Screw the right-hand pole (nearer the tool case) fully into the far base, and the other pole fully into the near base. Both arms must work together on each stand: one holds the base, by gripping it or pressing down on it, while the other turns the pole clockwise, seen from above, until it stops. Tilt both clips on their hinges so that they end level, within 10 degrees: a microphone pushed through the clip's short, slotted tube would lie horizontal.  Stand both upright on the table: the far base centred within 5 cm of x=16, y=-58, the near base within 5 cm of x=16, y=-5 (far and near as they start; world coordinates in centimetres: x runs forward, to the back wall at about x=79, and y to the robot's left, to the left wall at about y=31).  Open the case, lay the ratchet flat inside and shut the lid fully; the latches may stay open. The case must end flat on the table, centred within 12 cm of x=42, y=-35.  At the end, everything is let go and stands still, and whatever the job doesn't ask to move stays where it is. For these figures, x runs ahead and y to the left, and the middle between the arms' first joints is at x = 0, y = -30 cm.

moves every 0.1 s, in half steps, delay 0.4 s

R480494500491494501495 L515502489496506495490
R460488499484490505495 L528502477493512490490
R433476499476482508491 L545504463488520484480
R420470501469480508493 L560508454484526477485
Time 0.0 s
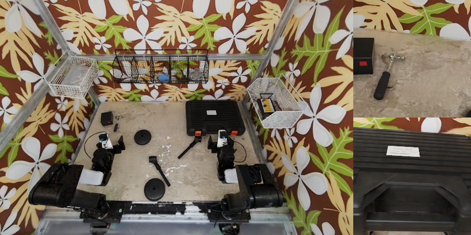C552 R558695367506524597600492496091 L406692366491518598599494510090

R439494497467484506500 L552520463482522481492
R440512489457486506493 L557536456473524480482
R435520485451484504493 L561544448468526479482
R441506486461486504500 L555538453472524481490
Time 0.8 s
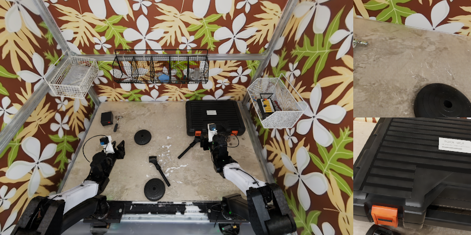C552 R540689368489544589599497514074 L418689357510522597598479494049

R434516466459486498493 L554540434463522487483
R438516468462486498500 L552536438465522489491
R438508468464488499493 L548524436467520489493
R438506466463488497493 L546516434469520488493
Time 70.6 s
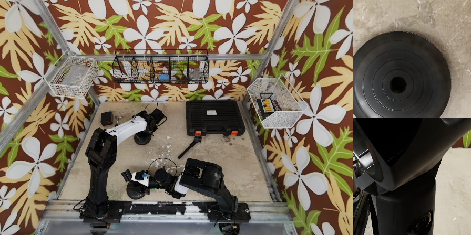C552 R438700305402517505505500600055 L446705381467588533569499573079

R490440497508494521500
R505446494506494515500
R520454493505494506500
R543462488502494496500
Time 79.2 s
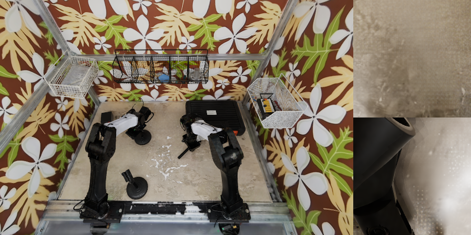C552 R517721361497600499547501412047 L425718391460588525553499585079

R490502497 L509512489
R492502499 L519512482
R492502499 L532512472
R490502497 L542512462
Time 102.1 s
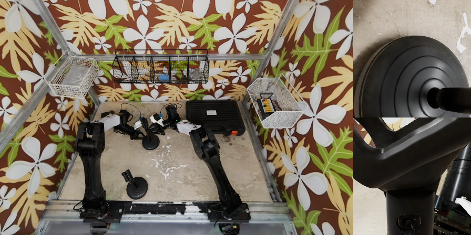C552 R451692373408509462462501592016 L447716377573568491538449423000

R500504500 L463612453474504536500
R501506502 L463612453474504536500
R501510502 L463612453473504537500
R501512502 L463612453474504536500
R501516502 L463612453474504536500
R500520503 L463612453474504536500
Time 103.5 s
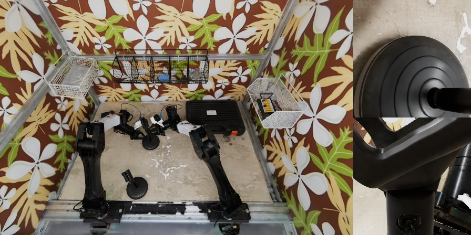C552 R452693372408509462462501592016 L447716377573568491538449423000

R499548506490506490490 L463612453473504537500
R501550504489506488490 L463612453473504537500
R501556504486506488490 L463612453474504536500
R502558503483506487490 L463612453473504537500
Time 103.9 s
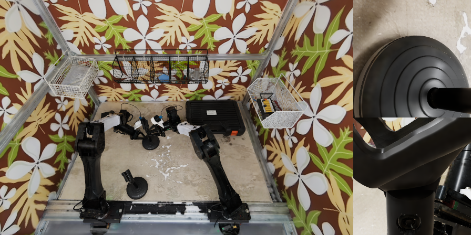C552 R452694372408509462462501593016 L447716377573568491538449423000

R500500500500500500490 L463612453473504537500
L463612453474504536500
L463612453474504536500
L463612453473504537500
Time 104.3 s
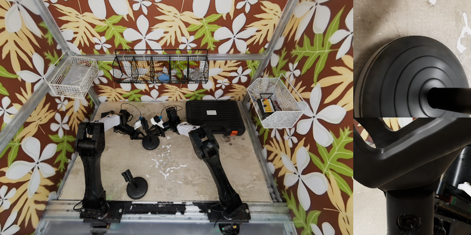C552 R451696373407510463463501593016 L447716377573568491538449423000

R500510500496502498490 L463612453473504537500
R503518500495502496490 L463612453474504536500
R503528500492504496490 L463612453474504536500
R503538500490504493490 L463612453474504536500
R504546499487506492490 L463612453473504537500
R506554501485506489490 L463612453474504536500
R504554502485506489490 L463612453474504536500
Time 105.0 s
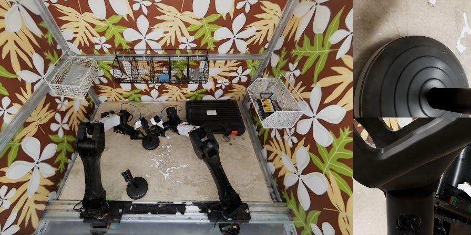C552 R451696373407510464463501593016 L447716377573568491538449423000

R503554500483506487490 L463612453473504537500
R503556500481516487490 L463612453473504537500
R504560502478524486490 L463612453474504536500
R504562502475538483490 L463612453474504536500
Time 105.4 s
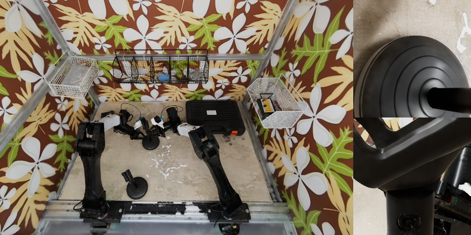C552 R451696373407509463463500593016 L447716377573568491538449423000

R504564505470548482490 L463612453474504536500
R504568505468554479490 L463612453473504537500
R505572506464556481490 L463612453473504537500
R506576505463558480490 L463612453474504536500
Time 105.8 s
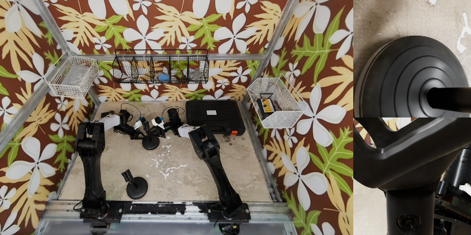C552 R452696372406508467467497594016 L447716377573568491538449423000

R508580504463558480490 L463612453474504536500
R510586503462556478490 L463612453474504536500
R512590499462556478490 L463612453473504537500
R513594498462556478490 L463612453474504536500
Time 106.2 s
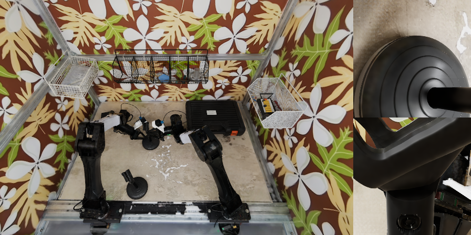C552 R452696373401508490490496599016 L447716377573568491538449423000

R515598497464556477490 L463612453474504536500
R516602495462554475490 L463612453473504537500
R516604495464554474490 L463612453473504537500
R518608494466554473490 L463612453473504537500
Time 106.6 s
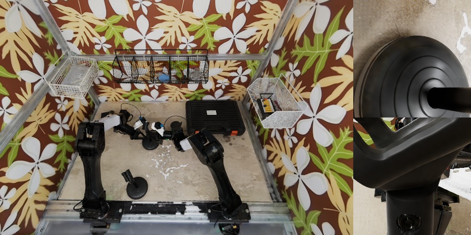C552 R452696374402508517517497599016 L447716377573568491538449423000

R520610493466554473490 L463612453473504537500
R521610492468554473490 L463612453474504536500
R523610491470554472490 L463612453474504536500
R523608491472554471490 L463612453474504536500
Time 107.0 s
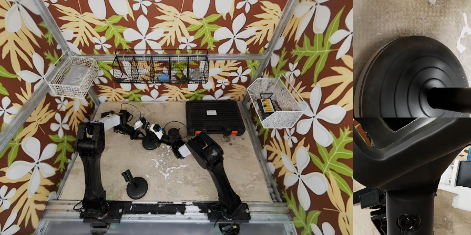C552 R452696374409508541541498591016 L447716377573568491538449423000

R525606490472554471490 L463612453473504537500
R525604490475554472490 L463612453473504537500
R523600488476554473490 L463612453474504536500
R523596491477554472490 L462612454474504536500
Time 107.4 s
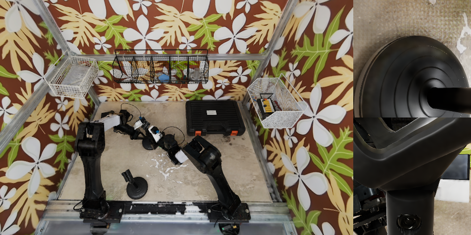C552 R452696375423508563563499578016 L447716377573568491538449423000

R521594492480554472490 L462612454474504536500
R521590492481556474490 L462612454475504538500
R521586492484556475490 L462612454475504538500
R521582492485556476490 L460612455475504538500
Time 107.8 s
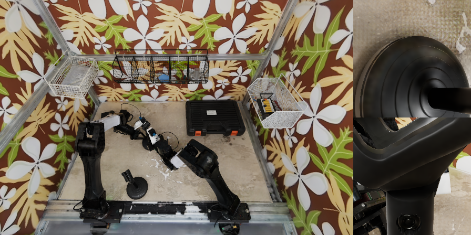C552 R453697375441509580580499560016 L447716377573567491537449423000

R521578492486554478490 L462612454475504538500
R519574492489554478490 L460612455475504538500
R519568492490554480490 L460612455475504538500
R517564493490554480490 L460612455475504538500
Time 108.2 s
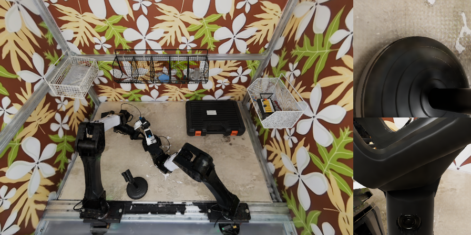C552 R453697376463510592593499537016 L447716377573567491537448423000

R516562491490552483490 L462612454475504538500
R514554492492550486490 L462612454475504538500
R513548493493546490490 L460612455475504538500
R508532494495536494490 L460612455475504538500
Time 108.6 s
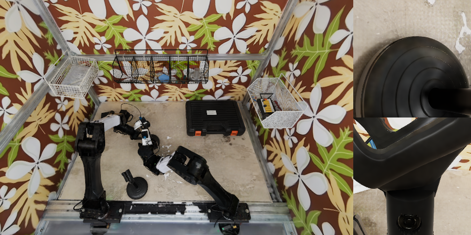C552 R454697376489510599599498512016 L447716377573567491537448423000

R506518495499526498490 L460612455475504538500
R502506496501516502490 L462612454475504538500
R499494496504512505490 L460612455475504538500
R498496497504508505521 L460612455475504538500
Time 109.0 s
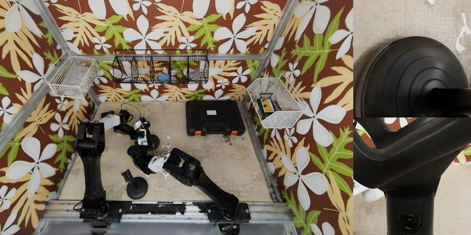C552 R454697376513510599599497487016 L447716377573567491537448423000

R498496497504506505521 L462612454475504538500
R498496497502506503517 L460612455475504538500
R500498500504506502500 L460612455475504538500
R504498502503508500500 L462612454475504538500
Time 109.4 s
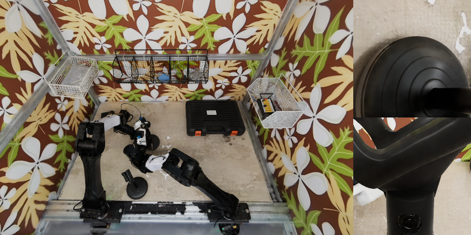C552 R455697376520510598598498480017 L447716377573567491537448423000

R504498502503508500500 L460612455475504538500
R505498504503508500500 L460612455475504538500
R505498504503508500500 L460612455475504538500
R505498504503508500500 L462612454475504538500
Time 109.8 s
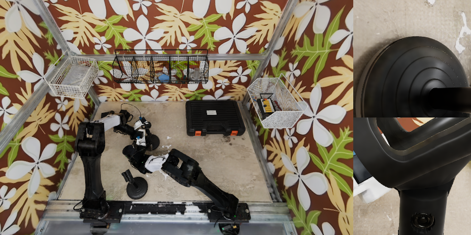C552 R454696375519510598598499481035 L447716377573567491537448423000

R505500504503508500500 L460612455475504538500
R505500504503508500500 L460612455475504538500
R505500504503508500500 L462612454475504538500
R505500504503508500500 L462612454475504538500
R505500504503508500500 L460612455475504538500
R507500503502508499500 L460612455475504538500
R507500500502506499500 L462612454475504538500
R506500501 L462612454475504538500
R506500501 L460612455475504538500
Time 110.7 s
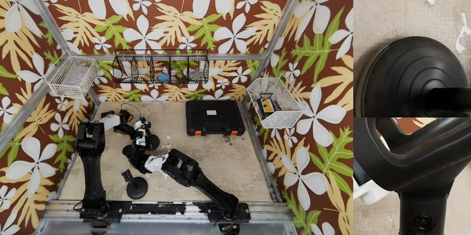C552 R453696375519510598598500481035 L447716377573567491537448423000

L460612455475504538500
L462612454475504538500
L460612455475504538500
L460612455475504538500
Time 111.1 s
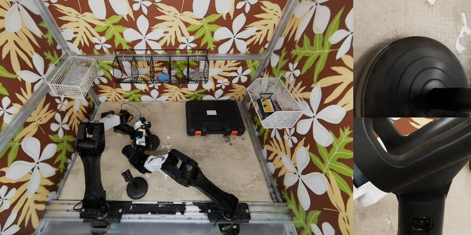C552 R454696376521509597598500479035 L447716377573567491537448423000

R503504500499490498500 L462612454475504538500
R500506500500476500500 L460612455475504538500
R498510501500460497500 L460612455475504538500
R492496503501448502500 L460612455475504538500
R485466506503442508500 L462612454475504538500
R481440511508440514500 L460612455475504538500
R475428510510438517500 L460612455475504538500
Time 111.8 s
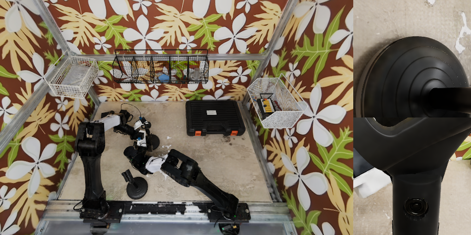C552 R455700374517510598599498483035 L447716377573567491537448423000

R473432507509436516500 L462612454475504538500
R474442502508434514500 L460612455475504538500
R473446497508434511500 L460612455475504538500
R474446494508432511500 L462612454475504538500
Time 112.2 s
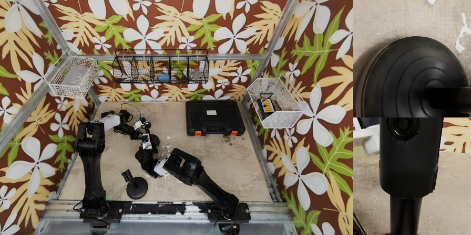C552 R456706374494513599600494507035 L447716377573567491537448423000

R473444490508432511500 L460612455475504538500
R473444487508430511500 L460612455475504538500
R474442484508430511500 L460612455475504538500
R474444482510430510500 L460612455475504538500
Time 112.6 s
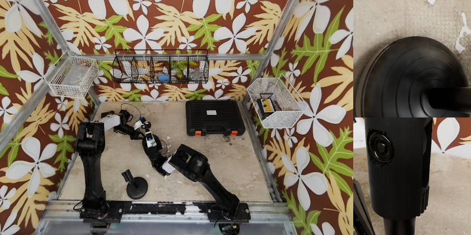C552 R455705376467514593594497533035 L447716377573567491537448423000

R476446478510430510500 L460612455475504538500
R477446475509430509500 L462612454475504538500
R479448471509430509500 L462612454475504538500
R481450470510434507500 L460612455475504538500
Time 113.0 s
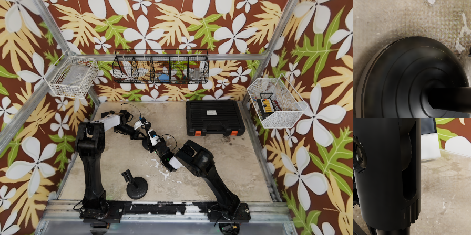C552 R455705377443515581581500558035 L447716377573567491537448423000

R482450471510438507500 L460612455475504538500
R481450474510452507465 L462612454475504538500
R482460476508466504465 L462612454475504538500
R489468481505480504485 L460612455475504538500
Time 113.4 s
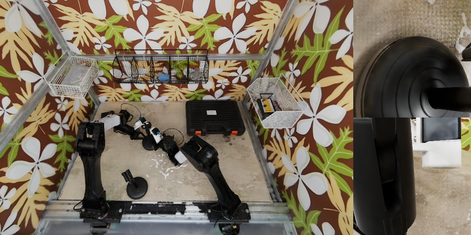C552 R454704377422514561562502578035 L447716377573567491537448423000

R492468486505486504486 L462612454474504539500
R493468487505488504486 L462612454474504539500
R495486486500494500490 L462612454474504539500
R499502486495502496490 L462612454474504539500
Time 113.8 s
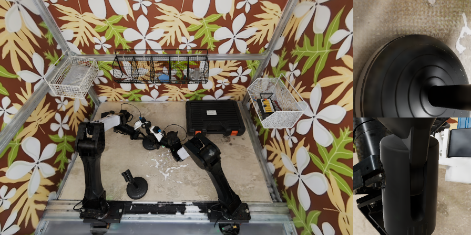C552 R452702375412512547547502588016 L447716377573567491537449423000

R502518486491512494490 L462612454474504539500
R509534489486524491490 L462612454474504539500
R509534489486536488490 L462612454474504539500
R512536489486542488490 L462612454474504539500
R512536489486546488490 L462610454475504538500
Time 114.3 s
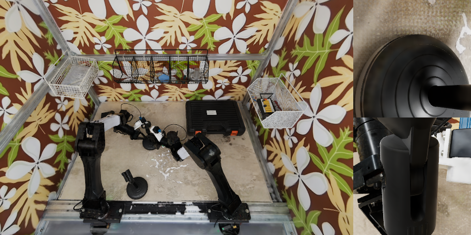C552 R452702375412512547547501588016 L447716377573567491537449423000

R513536491487548489490 L462612454474504539500
R513536491489548488490 L462612454474504539500
R513534491489548488490 L462612454474504539500
R513532491489548488490 L462612454474504539500
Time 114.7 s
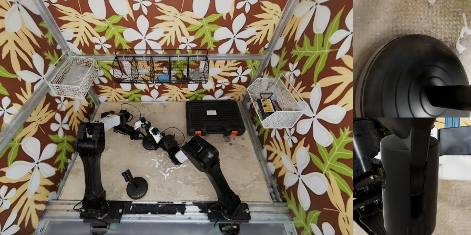C552 R452702376422512561562500579016 L447716377573567491537449423000

R513532493490548490490 L462612454475504538500
R500500500500500500490 L462610454475504538500
R500500500500500500490 L463610455475504538500
R496502495500492500490 L464610454475504538500
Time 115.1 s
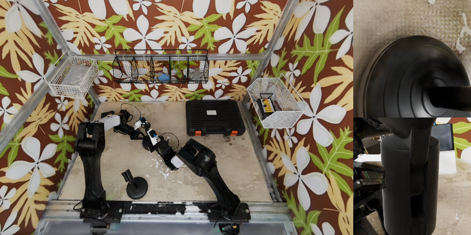C552 R453702375439512578578499562016 L447716377573567491537449423000

R497500492 L463610453474504536500
R498500494 L463610453473504537500
R499500496500496500521 L464610454473504537500
R499500496500496500521 L463610453474504536500
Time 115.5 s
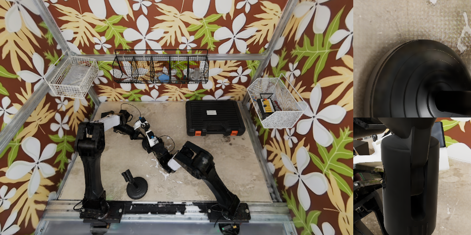C552 R452702375447512584584499554016 L446716377573568491538449423000

R499500496500496500517 L463610453474504536500
R499500496 L463610453473504537500
R499500496 L463610453473504537500
R499500496 L463610453473504537500
R499494496501490502500 L463610453474504536500
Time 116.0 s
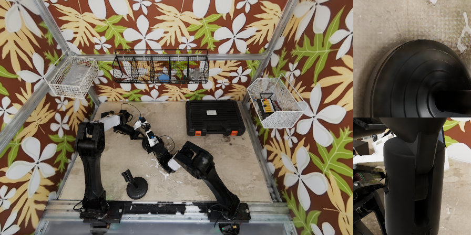C552 R452702375447512584584499554035 L446716377573568491538449423000

R499486496502486503500 L463610453474506536500
R500476497504480505500 L463610453473504537500
R501462502505476506500 L463610453473504537500
R500458500507466507500 L463610453474504536500
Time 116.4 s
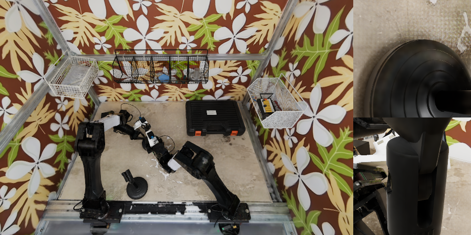C552 R452702374446513583584499555035 L446716377573568491538449423000

R496452498509458509500 L463610453474504536500
R491448491509450509500 L463610453474504536500
R487444489510444510500 L463610453473504537500
R485446483509444509500 L463610453474504536500
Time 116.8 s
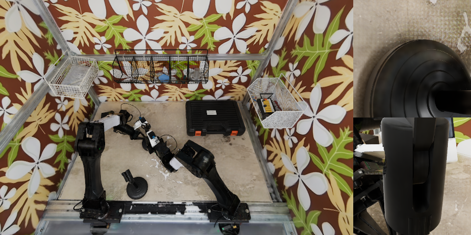C552 R453704374439515578579500562035 L446716377573568491538449423000

R484446482509446509500 L463610453474504536500
R483446483510460507465 L463610453473506537500
R482448486510474507465 L463610453473504537500
R488452494510488507485 L463610453473504537500
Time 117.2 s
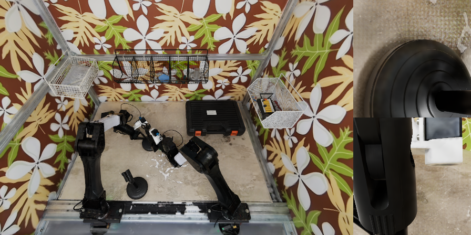C552 R454704376424515564565502576035 L446716377573568491538449423000

R489452498509490509486 L463610453473504537500
R489452498509492509486 L463610453473504537500
R490462497505496506490 L463610453473504537500
R493472497502500503490 L463610453473504537500
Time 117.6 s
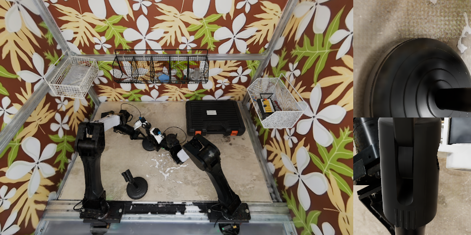C552 R453704374415514551552502586016 L446716377573568491538449423000

R496488495497506500490 L463610453473504537500
R502504499494512495490 L463610453473504537500
R504512499491518494490 L463610453473504537500
R506518498490524493490 L463610453473504537500
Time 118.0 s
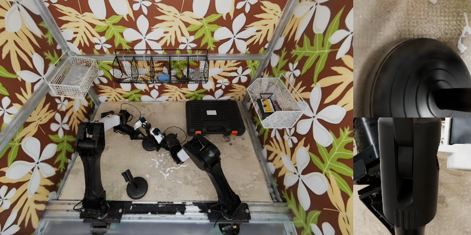C552 R453704374415514550551502586016 L446716377573568491538449423000

R507520500490530493490 L463610453473504537500
R507520500491532491490 L465610451473504537500
R511520502491536491490 L465610451473504537500
R500500500500500500490 L466610450473506537500
R500500500500500500490 L468610449473506537500
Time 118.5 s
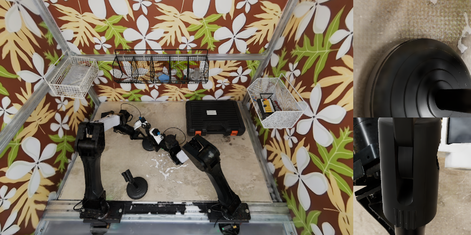C552 R453704374418514555556501583016 L446716377573568491538449423000

L468610449471506535500
R496500495 L468610449471506535500
L468610449471506535500
L473594456475504530500
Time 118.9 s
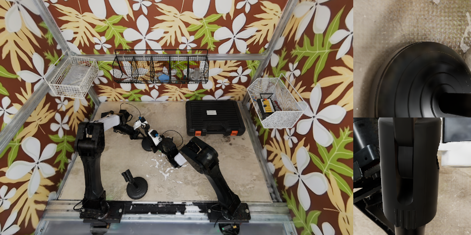C552 R452704373423514562563500578016 L446716378573568492538450423000

L477578462478504524500
L482558471479504515500
L488536479483504507500
L492522486484502502500
L499508491486502498500
L496498491486500498500
L493488490486498498500
